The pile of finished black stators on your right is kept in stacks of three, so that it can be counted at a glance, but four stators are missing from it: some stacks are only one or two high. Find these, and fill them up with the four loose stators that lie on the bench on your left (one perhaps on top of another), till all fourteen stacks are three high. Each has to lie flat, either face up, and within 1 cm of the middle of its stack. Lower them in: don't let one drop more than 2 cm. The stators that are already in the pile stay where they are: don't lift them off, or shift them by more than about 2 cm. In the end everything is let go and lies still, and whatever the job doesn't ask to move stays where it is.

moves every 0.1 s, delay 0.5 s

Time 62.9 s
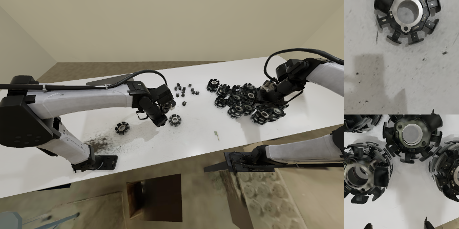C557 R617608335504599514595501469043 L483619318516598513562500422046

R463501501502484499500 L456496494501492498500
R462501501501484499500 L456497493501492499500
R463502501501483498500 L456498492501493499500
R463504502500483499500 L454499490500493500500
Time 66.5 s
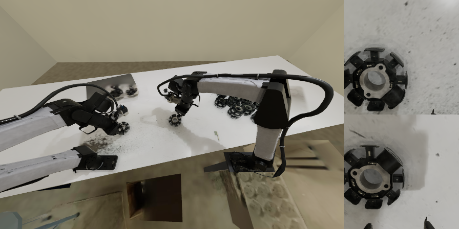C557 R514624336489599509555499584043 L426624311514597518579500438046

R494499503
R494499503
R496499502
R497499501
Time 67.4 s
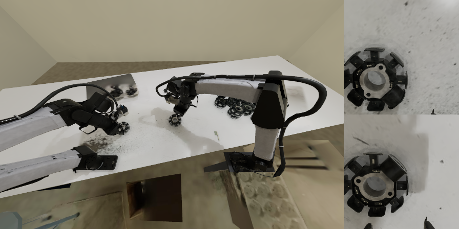C557 R512625336488599509555499583043 L426624311514597518579500438046

R495511502500500500505 L499512505
R491519503500500500505 L499521510
R493519501 L498520506
R496518499 L499518502
R497514500 L501516502
R499515499 L500517501
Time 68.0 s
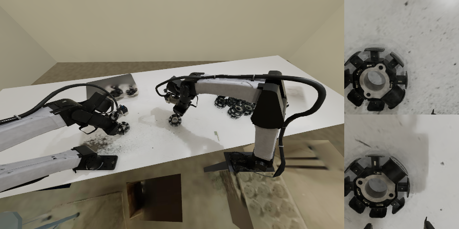C557 R511625336487599509555500583044 L427625311514597519579500439046

R503513497 L500511499
R505510495499500497500 L501505498
R506509494499500497500 L502501499
R506508494499500497500
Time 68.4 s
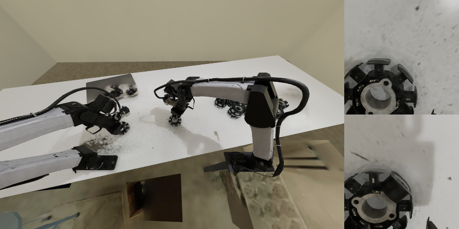C557 R508630338486599510555500584047 L426631314514597519580501440046

R507508495498500497500
R508508495498500497500
R506510496 L502505499
R505511498 L501508500
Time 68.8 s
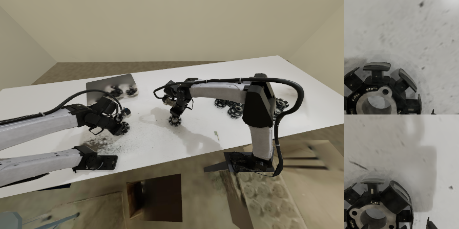C557 R507632338485598510555500584047 L426634314513597519580501439046

R502510500 L500510498
R501509500 L500508498
R501509500 L500507498
R501510500 L500508499
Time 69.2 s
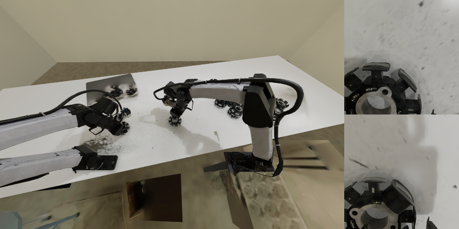C557 R508633337486599509555500584047 L426635315513597519579501439046

R502509500 L500508499
R502507500 L500505498
R502504500 L500503498
L499502498
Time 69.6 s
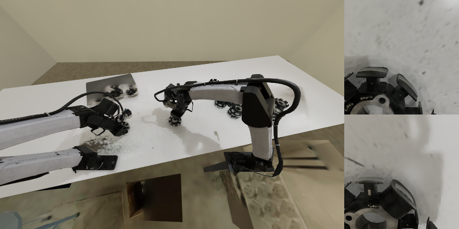C557 R508636337487599509555500584047 L426637315514597518579501439046

L499502497
L499502497
L499502497
L499502497
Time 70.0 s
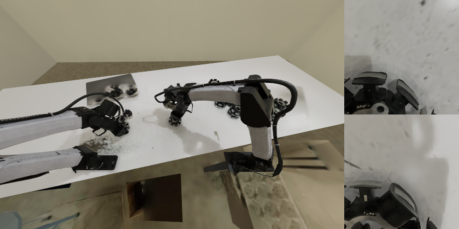C557 R508638337487599509555500584047 L426639315514597519579501439046

L499501498
L499501498
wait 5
R501500500500500500460 L500500500500499500460
R501500500500500500460 L500500500500499500460
R501500499500500499467 L500500500500500500465
R501500500500500499467 L500500500500500500465
R501500500500500499467 L500500500500499500465
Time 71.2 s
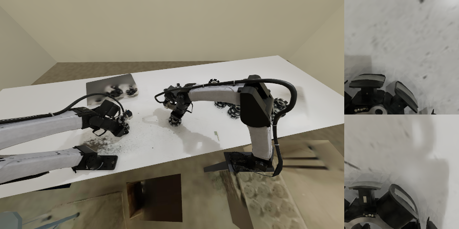C557 R508639337487599509555500584047 L426640315514597518579500438046

hold
hold
R494487504 L503487506
R488475508 L507475512
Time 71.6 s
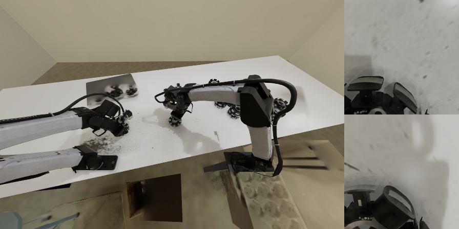C557 R508639337487599509555500583035 L426640314514597518579500438035

R495460511 L516460517
R503448513504500506490 L526447524507501497490
R510440513505502507490 L533448525509502496490
R514431514507504509490 L534456522509502496490
R510429516509505510490 L531466518507502497490
R513431515509505510490 L534471516506502498490
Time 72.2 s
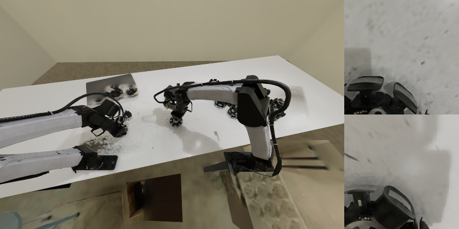C557 R510638336492600505555500583035 L425638312511599512579498439035

R518436512508506509490 L538473517507502498490
R514446512507505509490 L532477517507501497490
R519450511507506508490 L534481516507501497490
R526454509506507507490 L540483516507502498490
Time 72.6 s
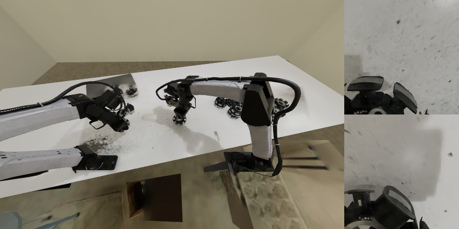C557 R516630336496600502557500582035 L433626315513598512578498437035

R535458508506509506490 L548484517507504497490
R539460507506510506490 L551484518507504496490
R541466506506510506490 L551484519508504496490
R541472505506510505490 L552485518508504496490
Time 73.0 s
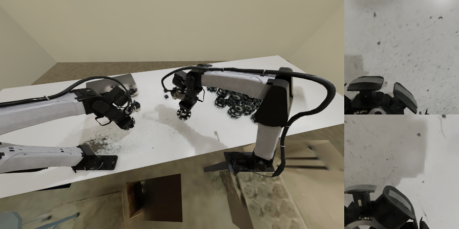C557 R522618338493600505561500579035 L442623316513598511576497435035

R542476506506510505490 L552485517507504496490
R540478507506510505490 L553485517507504496490
R540479508507510505490 L553485517507504496490
R540479508507510505490 L553485515507504496490
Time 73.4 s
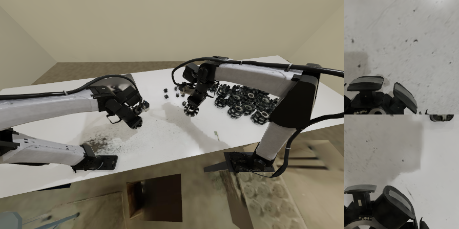C557 R534612339493600506568500573035 L454623317513599510572498431035

R540480507507510505490 L552486514507504496490
R540480507508509505490 L552488513506504496490
R540481507508509504490 L552490513506504496490
R540482507507509504490 L552492513506504496490
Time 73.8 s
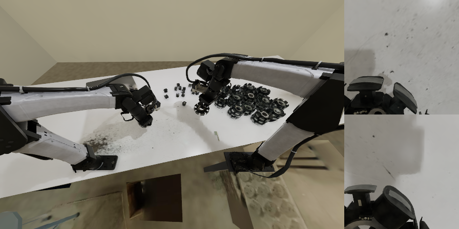C557 R549610339495600506577500564035 L467623320513599510569498428035

R540483507507509504490 L551494512506504496490
R540484506507508504490 L551495511506504496490
R539483506507508503490 L548496511506503496490
R538483506508508503490 L545497510506502496490
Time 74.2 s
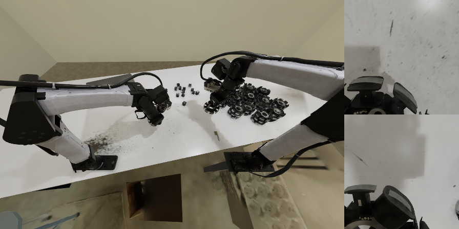C557 R564610340496600507584500554035 L481624322514599510566498425035

R538484506508507503490 L538495509506501496490
R539485506507507503490 L534493509506500495490
R539485507508507503490 L525489508506500495490
R539485506508507503490 L519486507506500495490
